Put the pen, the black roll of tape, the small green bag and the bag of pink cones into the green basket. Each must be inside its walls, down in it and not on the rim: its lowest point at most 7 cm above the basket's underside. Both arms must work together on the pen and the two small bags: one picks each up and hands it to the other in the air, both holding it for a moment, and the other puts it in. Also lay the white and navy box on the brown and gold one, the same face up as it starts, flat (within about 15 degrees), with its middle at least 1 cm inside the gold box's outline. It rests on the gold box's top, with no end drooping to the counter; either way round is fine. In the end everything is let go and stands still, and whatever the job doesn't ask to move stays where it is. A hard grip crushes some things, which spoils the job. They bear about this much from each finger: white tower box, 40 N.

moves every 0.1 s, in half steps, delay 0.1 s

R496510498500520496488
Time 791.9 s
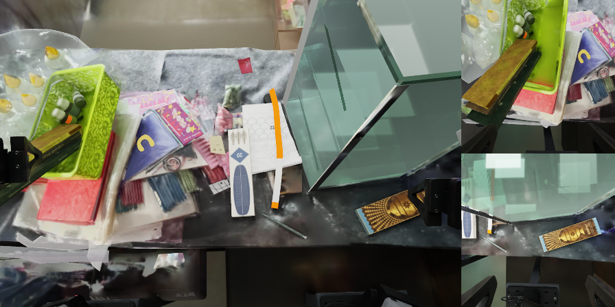C567 R582621282496590544600503503092 L404619298498589545600500504092

R490520495503542492488
R445540486505538490493
R413546480511534489500
R387554478513522491500
R381558486514522493500
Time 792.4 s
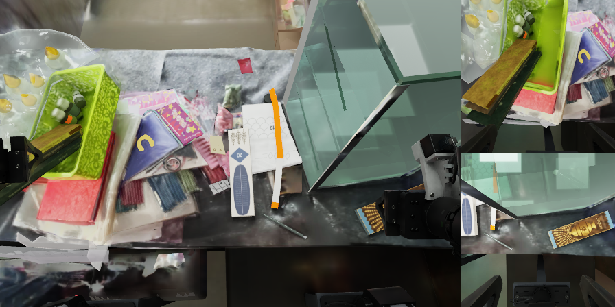C567 R568629278501591542600497503081 L404619298498589545600500504092

R378562492513522493500
R372564496512520495500
R369572507507518492500
R369578515503514492500
R379582536496514494500
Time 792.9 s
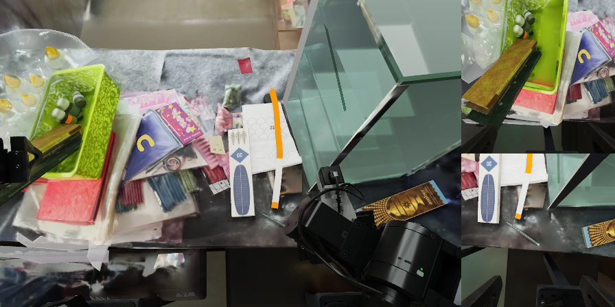C567 R538645273506591540599488511081 L404619298498589545600500504092

R387584549492512497500
R401582572486512499500
R404576586480510505500
R417570601478512507500
R425570601474510504500
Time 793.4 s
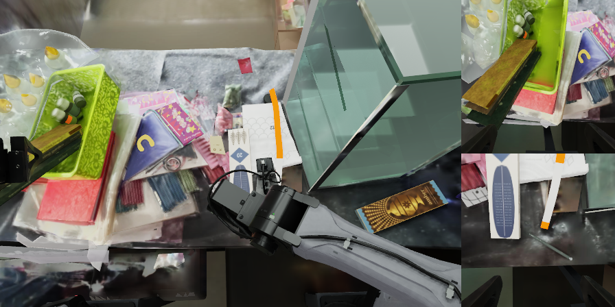C567 R518664285515594530598483505081 L404619298498589545600500504092

R432564590476506502500
R441558576478502503500
R458544555482500503500
R471532540486500501500
R487518521490500499500
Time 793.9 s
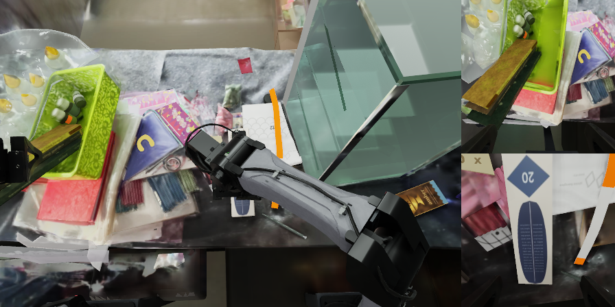C567 R505676301514597518599486500081 L404619298498589545600500504092

R496508506492498497500
R504504496492498495500
R506504496492498495500
R508504497492498495500
R508506497492498495500
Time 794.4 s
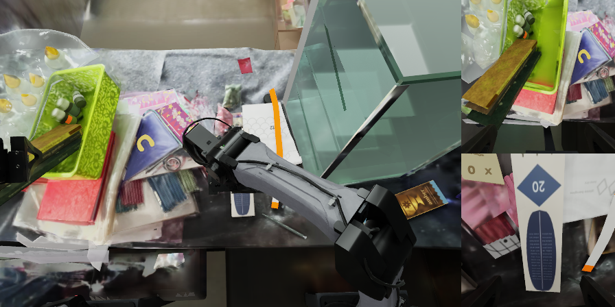C567 R502678304512598517599488500081 L404619298498589545600500504092

R510506495492500493500
R510504495494500494500
R511502493496500496500
R508500495
R506498496
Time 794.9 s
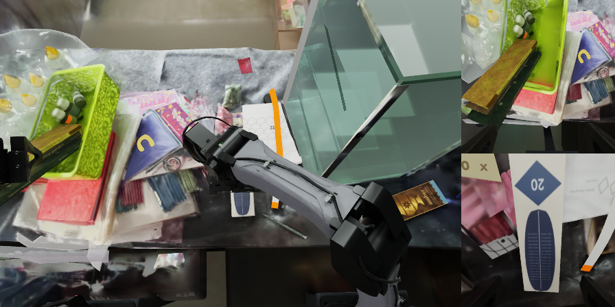C567 R503678304513598514599486501081 L404619298498589545600500504092

R504498498
hold
hold
hold
R501524490490500497500
R499548482480498497500
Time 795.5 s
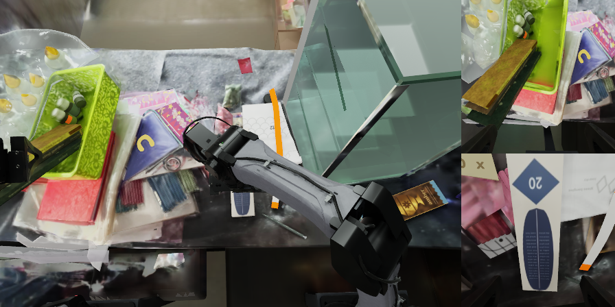C567 R503679304514598513599486501081 L404619298498589545600500504092

R501568480478498495500
R503580484478500495500
R507570486484500495500
R507562490490500497500
R502546496
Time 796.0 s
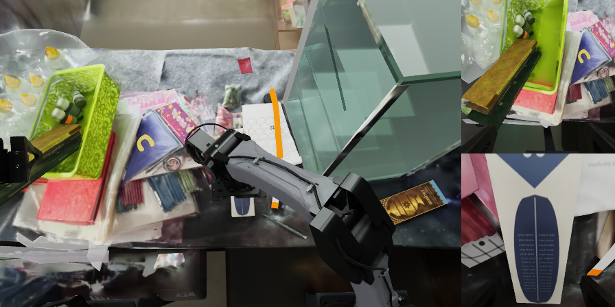C567 R505689301518598502598482503081 L404619298498589545600500504092

R496536500
R494526504
R494522504
R494518504500500500494
R494518504500500500494
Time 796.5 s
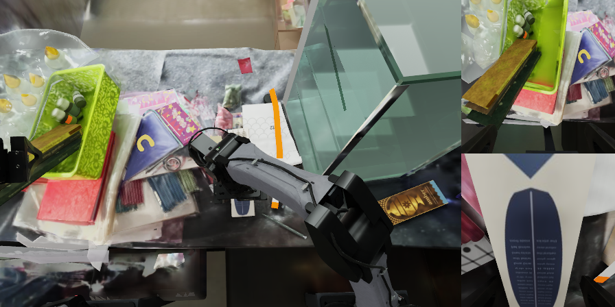C567 R506692300518598501598482504080 L404619298498589545600500504092

R494516504500500500488
R494514504500500500488
R494510504502500502488
R494506504502500502488
R496502504502500502488
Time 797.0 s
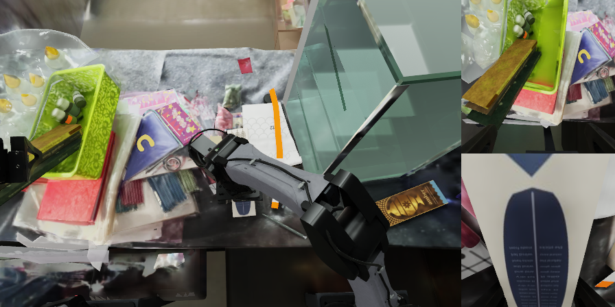C567 R506693300519598500598481504063 L404619298498589545600500504092

R498502500500500500488
R500502500500500500494
R500502500500500500494
R502500498500500498494
R506500498500500496504
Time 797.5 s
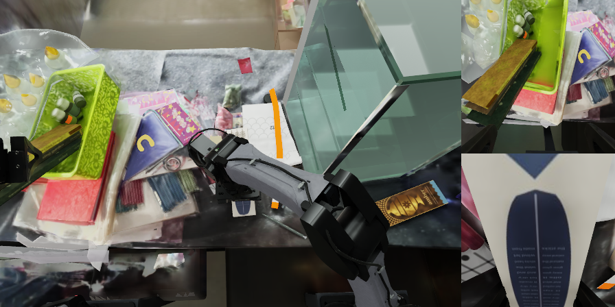C567 R505694300518598501598482503059 L404619298498589545600500504092

R512478495502500496500
R521454491506500496500
R519430479510506503500
R520406467514512507500
R513398431513520513500
R505404394511526517500
R506426350503534516500
R507440332499540518500
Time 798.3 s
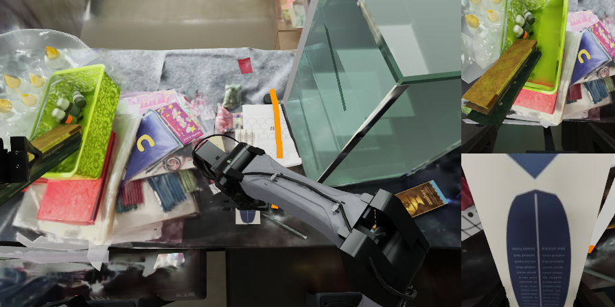C567 R508683290513599504599487496059 L404619298498589545600500504092

R529450336499554518500 L494498502502492500500
R546454345499566520500 L488498505502486500500
R567462370503574518500 L507508513502478500494
R573468393505578518500 L527518520502470498494
R576476441507580516500 L568538529498468498488
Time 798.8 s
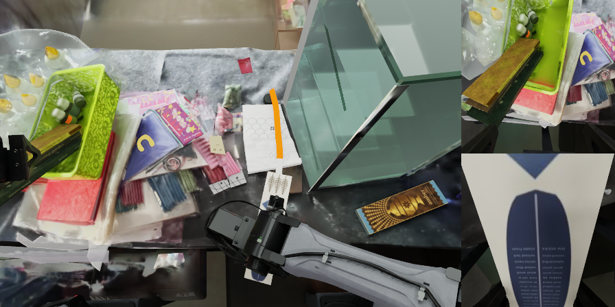C567 R517676260506600501595495469059 L404620298496589545600500509088

R578482479507580516500 L596550532498466496488
R585488518509578515500 L614558538498464496488
R593492542509574515500 L615566542496460496488
R608494563511566515500 L613574548494458498488
R615496572513556517500 L613582548490456497488
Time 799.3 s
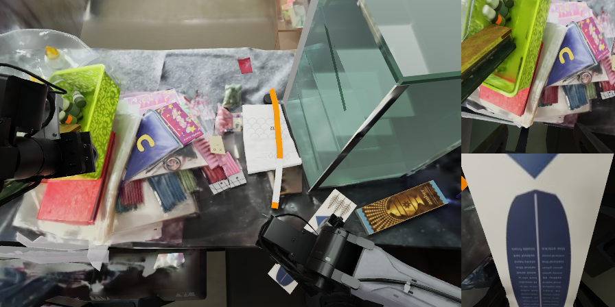C567 R532675257499600504574503432059 L426629302495592539599498517069

R628500571515540517500 L607590543488456501493
R630502565519522519500 L604596541486456503500
R637508555519510515500 L594596540486458505500
R639512549521504511500 L587592542488462505500
R622516534516494507500 L572582537489468507500
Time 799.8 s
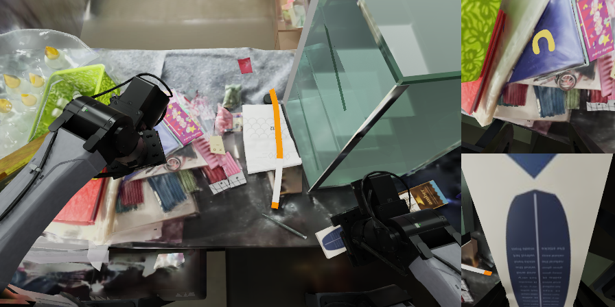C567 R564677273493599512534514407059 L451652309486597520593505536058

R605520523514486503500 L562574532489472507500
R571518515508482503500 L546552525493480508500
R549516511508482503500 L535538518496484506500
R525506512510484501500 L518518507498490506500
R509498511510488499500 L508508501498494506500
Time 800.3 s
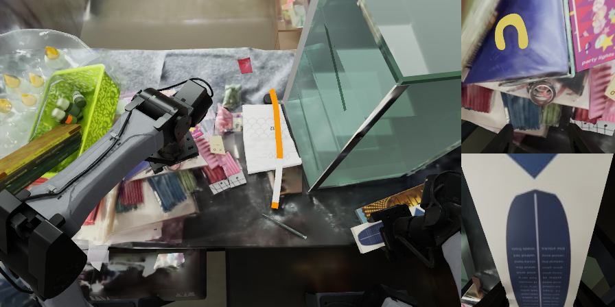C567 R583681274490599512529515405059 L462666316482598512587510547058

R499494510510490499500 L502502496498496506500
R497496508508494499500 L500502494498498506500
R497496508508496499500 L499504492498500506500
R499496508508496499500 L499504492496500506500
R500494506506498500500 L498504494496500506500
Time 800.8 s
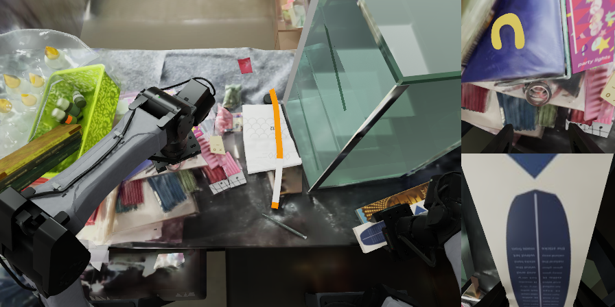C567 R584682275490599513533516407059 L463666316483598513587509549058

R500494506506498500500 L494504494498500506500
R500494504 L492502493498500506500
R502496502 L491498491498500506500
L493500491
L494500496
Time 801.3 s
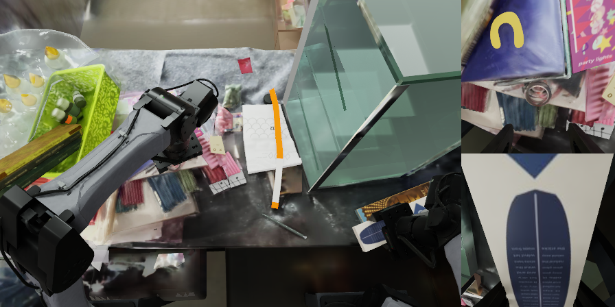C567 R584681276489598516534519408059 L464667316480597512586511549058

hold
hold
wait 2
R511512521502500498500 L499518510502500498500
R521522540 L499538520502502496500
R525534546 L495552522
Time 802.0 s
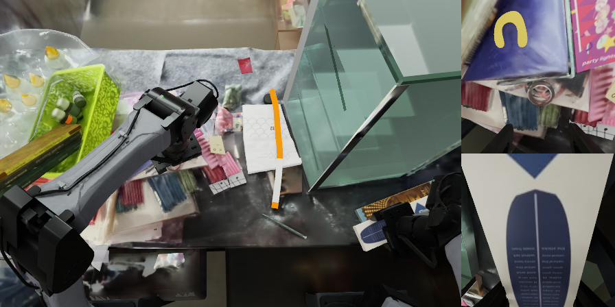C567 R585682277489598517534519408059 L463667315479597511586512549058

R525538546498500498500 L492562524
R523532540 L490558525502500496500
R520528533 L488550525502500496500
R515524521500500498500 L492538524
R509526511 L495530520
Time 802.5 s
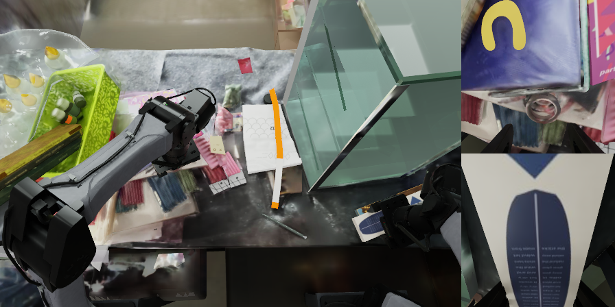C567 R587688283489598515534518408059 L461675316478597510586514550058

R506522502 L499522518
R504516498 L499518516
R502510498 L499516514
R502510496 L497516512
R500510496494500500524 L497516512500502498494
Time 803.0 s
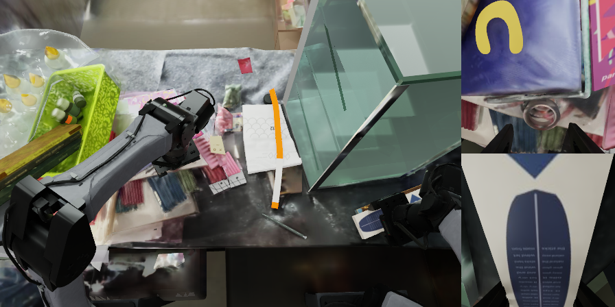C567 R588690284489598516533519408059 L461676317479597510586513550058

R500510494494500500524 L497516512500502498494
R500508494494500500516 L497514510500502498488
R500504496 L500508506500502498488
L502502504500502498488
L504500502500502498488
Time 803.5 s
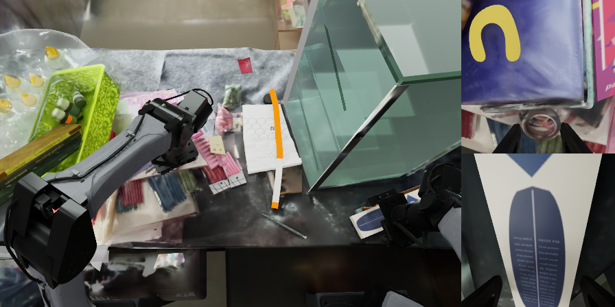C567 R588691284488598515533518407081 L460678318479597511586513549043

L504500500500500498489
L502500498500500498494
hold
hold
hold
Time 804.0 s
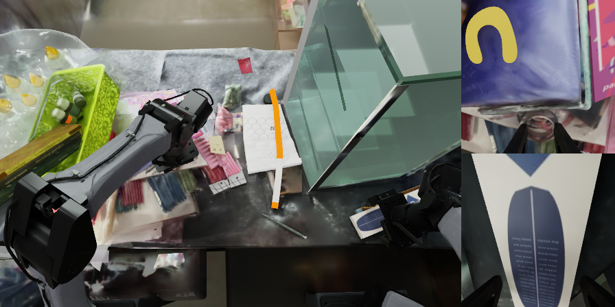C567 R588691284488598514533518407081 L460679319479597511586513549029

hold
R495500492496502502500
R489500481492502505500
R486476475494498506500 L496496494498498502500
R484450469494496504500 L491496485494496504500
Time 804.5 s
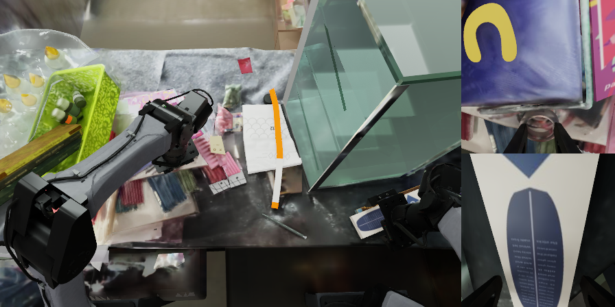C567 R588692283489598514533517407081 L460679318480597511587513548029

R478424470500482496494 L497474480494498504500
R476406476509468489494 L506450474494500504500
R462420467505448484488 L517416483500512498500
R449442455499434482488 L530384500509522491500
R441460448495424480488 L505364512519534479500
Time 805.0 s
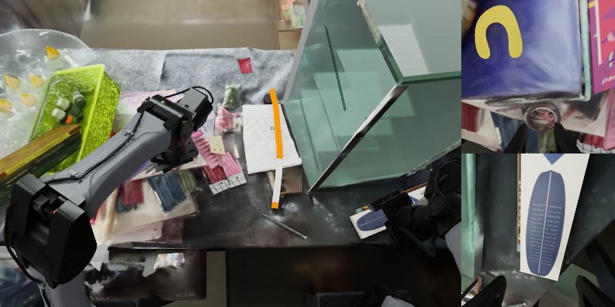C567 R585679281492598517548519414070 L461675318480597510587513547029

R443464450495422480493 L475346520528544472500
R445472456497422480488 L440344528532546464500
R447478458497422480488 L417358545537546460500
R446484462499420482488 L410388558535542456500
R446488464499422484488 L416408565535542454500
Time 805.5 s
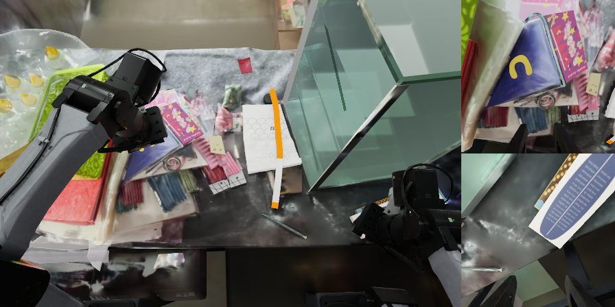C567 R572674274496599515586511450050 L450650323502596527595490530029

R446492466499420484488 L413424572535540450500
R444494470501418484488 L413426576538538448500
R443498476503416486490 L406430586539534454500
R443498484505416488494 L401438600541532461500
R444502494505416488500 L401476598534532474500
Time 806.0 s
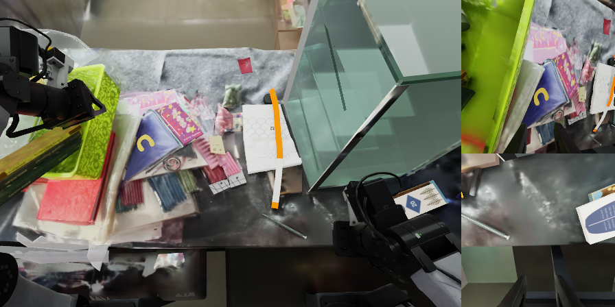C567 R560674270497599514600503497031 L425642334528589537591463520029

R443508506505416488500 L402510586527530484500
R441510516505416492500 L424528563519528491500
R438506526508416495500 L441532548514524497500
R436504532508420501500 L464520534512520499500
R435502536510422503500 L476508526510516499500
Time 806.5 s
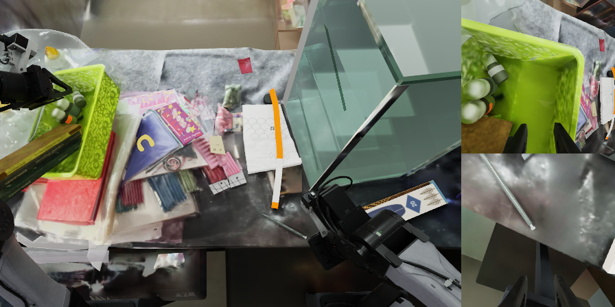C567 R549678268499600509585497552029 L401648351539581544588454506029

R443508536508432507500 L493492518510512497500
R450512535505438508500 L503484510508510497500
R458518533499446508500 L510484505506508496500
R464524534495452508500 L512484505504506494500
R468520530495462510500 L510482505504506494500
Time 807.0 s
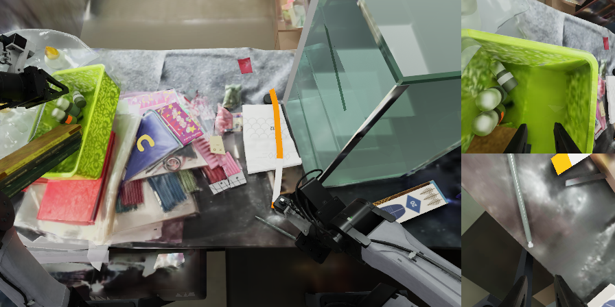C567 R543683272499600506560496580029 L397651353540580544589455502029

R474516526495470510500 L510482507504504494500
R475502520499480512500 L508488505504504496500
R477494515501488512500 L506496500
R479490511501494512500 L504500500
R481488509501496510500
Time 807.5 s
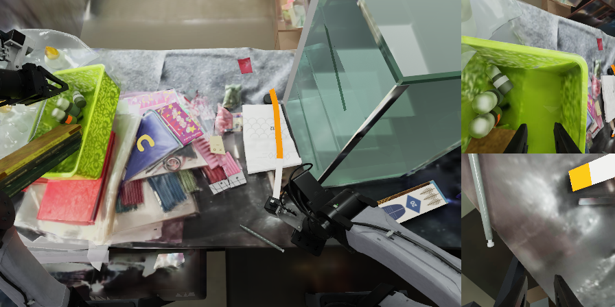C567 R542688275498600503548498588029 L398648354542578546588453499029

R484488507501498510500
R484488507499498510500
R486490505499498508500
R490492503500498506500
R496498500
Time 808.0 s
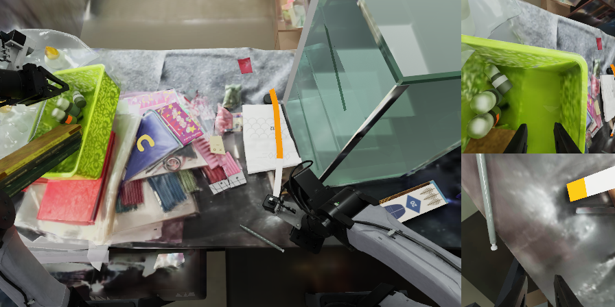C567 R540686276495600504547499588029 L399649354543578545588453499029

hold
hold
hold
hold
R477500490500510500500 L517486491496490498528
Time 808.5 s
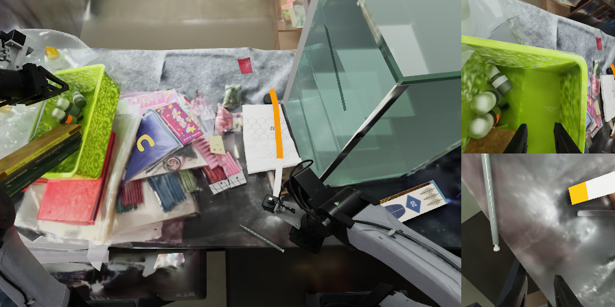C567 R539686276494600503546500589029 L399648354543578545588453499029

R451500483500518502500 L533470484492480497528
R424500473498516502500 L561448464490472501516
R410502466496512500500 L590420448493468510500
R422502473498510500500 L611418429496466524500
R439502478498510500500 L616436419496464534500
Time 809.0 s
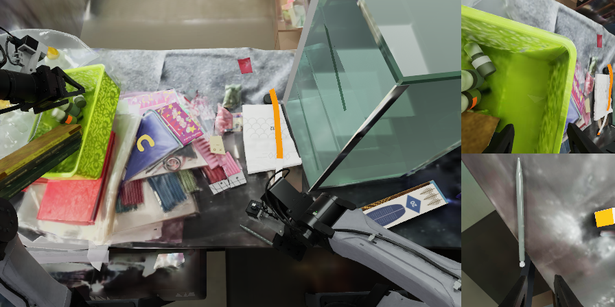C567 R528686272493600502547502588029 L410646348540582541587453510056

R469502488500510500500 L612484411487462541500
R484504493500510498500 L602522411483458547500
R494504496500508498500 L596548414479456549500
R494504498 L592552416481452549500
R494504498 L583562423481452547500
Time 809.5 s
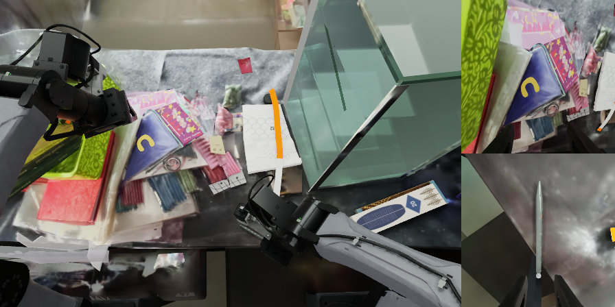C567 R523686270492600502550502587029 L439645330519593532594473521056

R494504498 L577578423477450547500
R496504498 L554598437475450542500
L539608452473452542500
L518576471484460533500
L509544485494470528500
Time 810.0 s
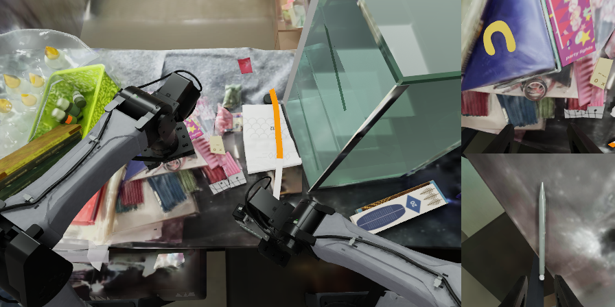C567 R522686269493600501551503586029 L464664316492599514592502539056

L491512491501478520500
L482496495505484516500
L476492494505488516500
L474492494503492516500
L476494494503494514500
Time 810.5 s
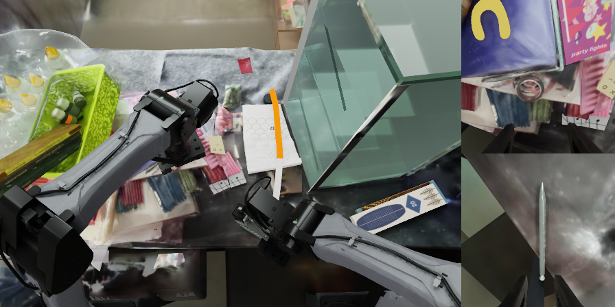C567 R522686269493600501551503586029 L467668315487599510588507547056

L476494494503494514500
L480496495503496512500
L484496495501498510500
L490498495
L494498498
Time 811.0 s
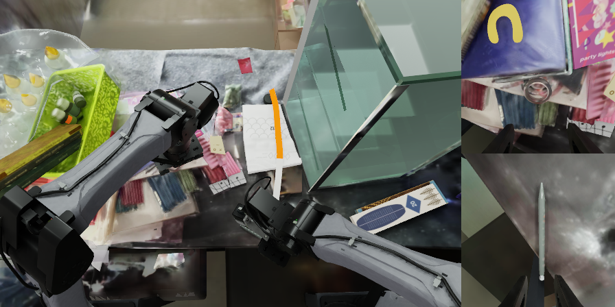C567 R522686269493600501551503586029 L464667315481598511586511549056

hold
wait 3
L501522508502500496500
L501544516504502494500
L497562518504502494500
L495566522506502494500
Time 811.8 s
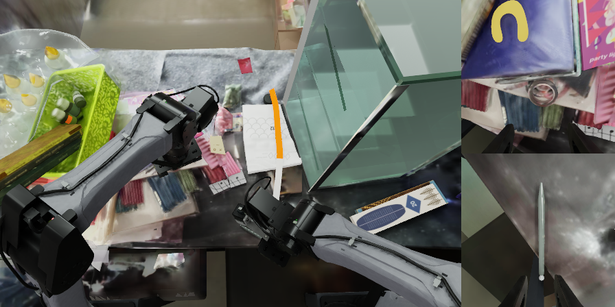C567 R522686269493600501551502586029 L463671314479597510586514549056

L496556526506502494500
L492550528504502494500
L494538528504500494500
L494534524
L497528518
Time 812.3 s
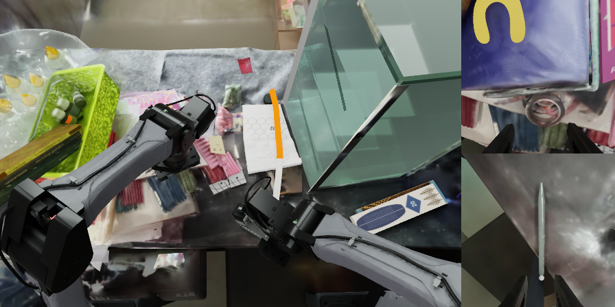C567 R522686269493600501551502586029 L461678315479597510586513550056

L499524516
L499522514
L497522514
L497522512500502498494
L497520512500502498494
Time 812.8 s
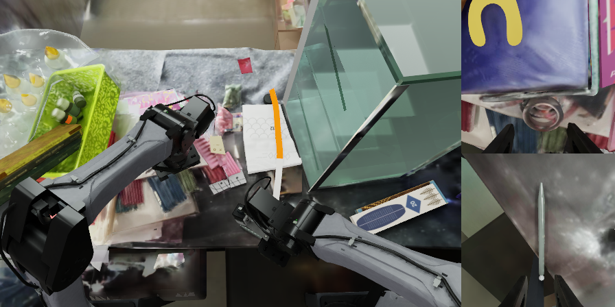C567 R522686269493600501551502586029 L461679315480597511586512550055

L499518510500502498488
L502510506500502498488
L504504504500502498488
L502500500500502498488
L502500500500500498488
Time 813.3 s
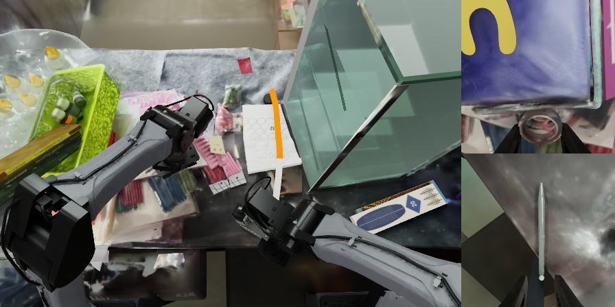C567 R522686269493600501551502586029 L461681317480597511586512549041

L500500498500500498494
L502500498500500498494
L502500498500500498494
L502500498500500498504
L497500492496498502500
L491500483492498503500
L497476478492500503500
L506452470492502503500
L517418479498512498500
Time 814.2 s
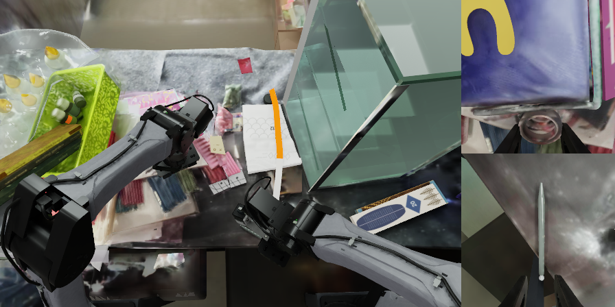C567 R522686269493600501551502586029 L461681317480597511587512549041

L527384492507522490500
L505356512519536479500
L475336520528544472500
L440336532534546464500
L415350544537544460500
